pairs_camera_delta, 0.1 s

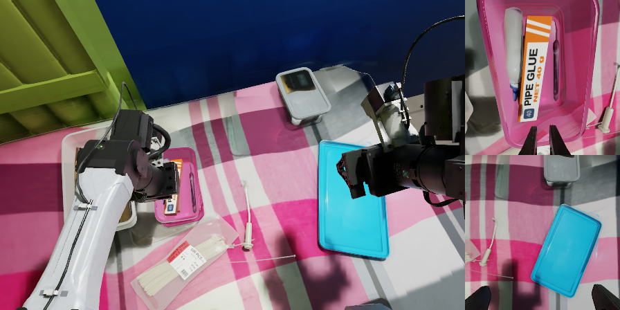R 223 10 491, -12 -5 99, 96 -26 11, 92. L -143 77 664, 18 29 94, 98 -17 -13, 13. Camera 757, 0 -41 -91

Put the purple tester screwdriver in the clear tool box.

R: position x=+0 y=+0 z=+0 | L: position x=+19 y=+8 z=+1 rotation rx=-1.1 ry=+1.5 rz=-0.7 grip=-1
